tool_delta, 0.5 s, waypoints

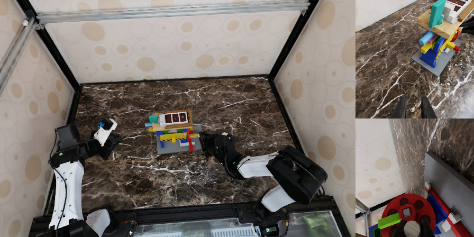R 108 843 449, -46 40 79, 0 89 -45, 15. L -233 726 376, 59 53 61, 72 0 -69, 19. Camera 927, 0 84 54, 100 0 0

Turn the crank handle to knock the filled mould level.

R484478494504494502498 L500500500500500500499
